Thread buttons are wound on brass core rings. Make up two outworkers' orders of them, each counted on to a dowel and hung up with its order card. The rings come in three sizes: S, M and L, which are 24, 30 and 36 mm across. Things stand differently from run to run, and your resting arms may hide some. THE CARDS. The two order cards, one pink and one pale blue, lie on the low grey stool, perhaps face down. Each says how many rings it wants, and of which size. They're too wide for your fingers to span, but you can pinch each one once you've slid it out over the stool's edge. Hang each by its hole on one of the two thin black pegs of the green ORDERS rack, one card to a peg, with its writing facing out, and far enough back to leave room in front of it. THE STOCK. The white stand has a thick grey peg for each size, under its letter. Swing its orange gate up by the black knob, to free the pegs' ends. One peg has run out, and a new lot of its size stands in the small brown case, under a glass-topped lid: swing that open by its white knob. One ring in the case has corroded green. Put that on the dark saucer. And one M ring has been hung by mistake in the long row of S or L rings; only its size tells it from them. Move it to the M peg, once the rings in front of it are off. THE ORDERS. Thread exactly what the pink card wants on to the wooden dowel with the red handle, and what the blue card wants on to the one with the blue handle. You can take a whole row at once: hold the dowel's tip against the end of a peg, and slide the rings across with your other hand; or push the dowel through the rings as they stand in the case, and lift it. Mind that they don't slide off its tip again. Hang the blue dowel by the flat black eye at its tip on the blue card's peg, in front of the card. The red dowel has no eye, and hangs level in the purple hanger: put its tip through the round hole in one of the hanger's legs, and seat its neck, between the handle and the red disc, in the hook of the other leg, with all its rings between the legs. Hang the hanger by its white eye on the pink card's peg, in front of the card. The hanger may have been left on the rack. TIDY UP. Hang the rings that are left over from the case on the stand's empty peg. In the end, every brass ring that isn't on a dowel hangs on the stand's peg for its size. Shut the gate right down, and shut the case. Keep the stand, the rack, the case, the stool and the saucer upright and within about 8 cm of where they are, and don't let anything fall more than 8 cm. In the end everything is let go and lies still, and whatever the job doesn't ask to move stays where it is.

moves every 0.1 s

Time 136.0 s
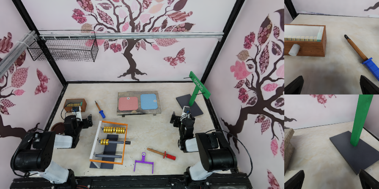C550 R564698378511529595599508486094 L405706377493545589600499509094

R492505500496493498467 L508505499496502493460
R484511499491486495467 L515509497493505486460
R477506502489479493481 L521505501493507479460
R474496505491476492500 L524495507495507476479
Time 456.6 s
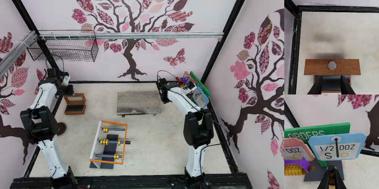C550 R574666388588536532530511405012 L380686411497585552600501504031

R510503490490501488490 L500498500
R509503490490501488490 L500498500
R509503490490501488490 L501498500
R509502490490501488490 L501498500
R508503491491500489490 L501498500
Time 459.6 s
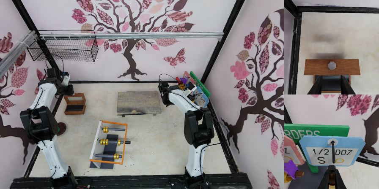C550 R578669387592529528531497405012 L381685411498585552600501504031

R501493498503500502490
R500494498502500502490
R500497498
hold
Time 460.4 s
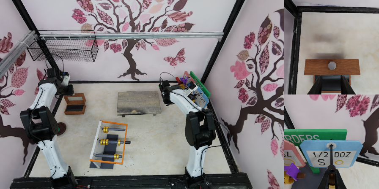C550 R579667386591529529531500405012 L381685411498585552600501504031

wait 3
R500501502
R501501503
R502501503
R504501503
R505501503
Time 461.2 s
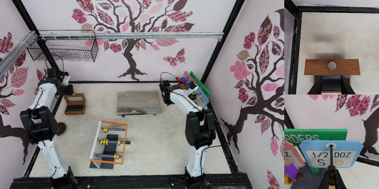C550 R579667386591530529530499405012 L381685411498585552600501504031

R505501503
R504501503
R505501503
R504501502
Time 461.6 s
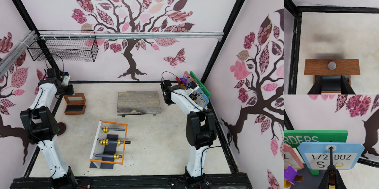C550 R581667387591530528530499405012 L381685411498585552600501504031

R503501501
R502501501
hold
hold
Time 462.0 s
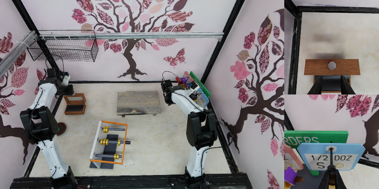C550 R581667387591529529530499405012 L381685411498585552600501504031

hold
hold
hold
hold
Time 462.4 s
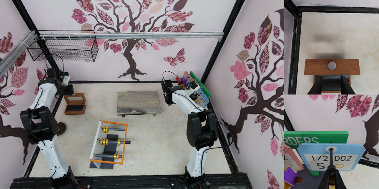C550 R581667387591529529530499405012 L381685411498585552600501504031

hold
R501501502
R502501505501499500490
R505502505
R506502505
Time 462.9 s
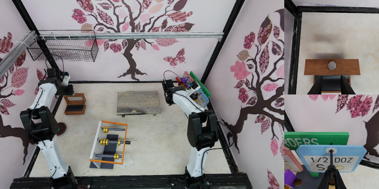C550 R582668387591529529531499405012 L381685411498585552600501504031

R507503505
R506503503500501501490
R504503501
R502503500499501501516
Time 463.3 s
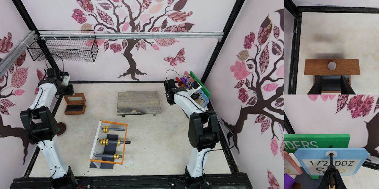C550 R584668388591529529531500405012 L381685411498585552600501504031

R502503500499500500516
R502503500499500500514
R500503501
R499501501
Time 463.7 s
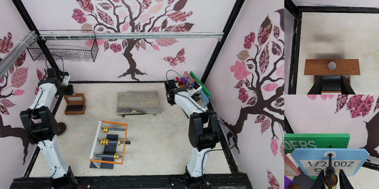C550 R585668388591529529530499405026 L381685411498585552600501504031

hold
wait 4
R494499497499501500500 L501503504
R489498493 L501507509501500500500
R481494488 L501512512
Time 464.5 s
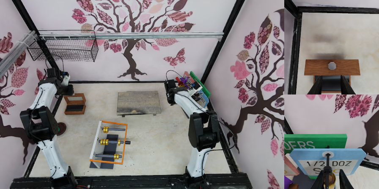C550 R584667386591530528529500404026 L380685411497585553600501504031

R473493486498501499500 L499518515
R464496486498496499500 L499525516
R460500486498492498500 L500531516
R469503487498492498500 L501529513
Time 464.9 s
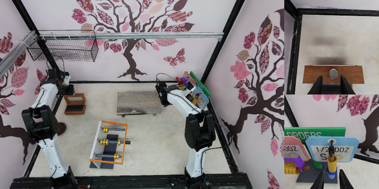C550 R572666384589531534536501407026 L380689414497584554600501505031

R471503482499489498500 L502522510
R473499478500487499500 L502516508
R473497478502486499500 L502515506
R472496483502486499500 L502516505
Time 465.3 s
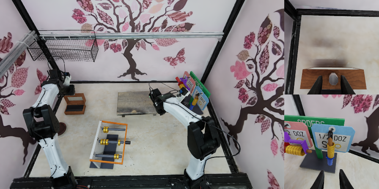C550 R563666377583531546548500412026 L380690416497583555600501505031

R477500487501488499500 L501516504497501500500
R482503489499490498500 L502517503497501500500
R485503491499492498500 L502517503496501500500
R487501492500493499500 L502515502497501500500
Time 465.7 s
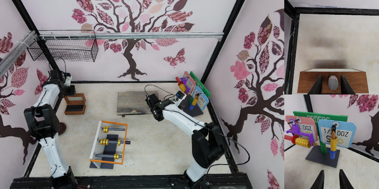C550 R558667373578530554557501418026 L380693416498584554600500504031

R489501493500494499500 L501508502
R490502493499495499500
R491502494499495498500 L499498500
R491502495499496498500 L499498500
